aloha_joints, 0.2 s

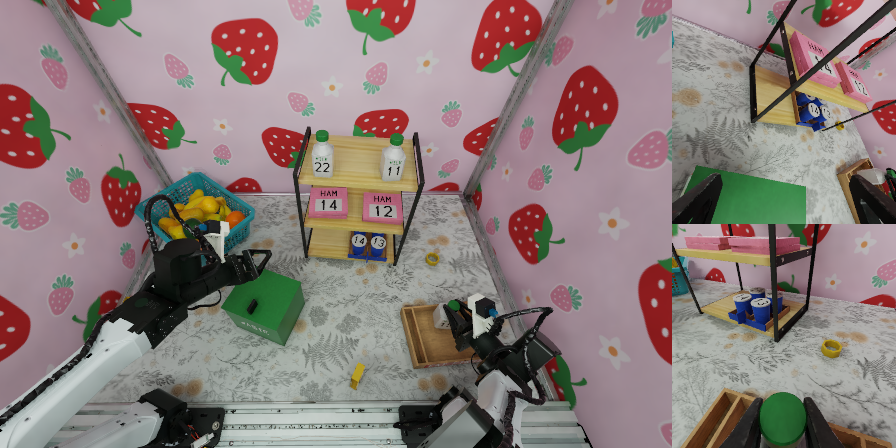R joints -54 52 9 2 -72 -40, 230 -349 119, 91 38 -20, 38 -92 0, 28. L joints -22 60 44 -11 12 -33, 312 134 227, 72 -54 -44, -23 -79 57, 91. Camera -52 -59 791, 63 0 -77, -1 -100 0
[-0.389, 1.055, 0.770, -0.187, 0.216, -0.574, 1.00, -0.936, 0.914, 0.156, 0.034, -1.260, -0.694, 0.31]

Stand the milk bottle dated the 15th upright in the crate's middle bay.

[-0.389, 1.055, 0.770, -0.187, 0.216, -0.574, 1.00, -0.926, 0.962, 0.125, 0.131, -1.227, -0.680, 0.00]
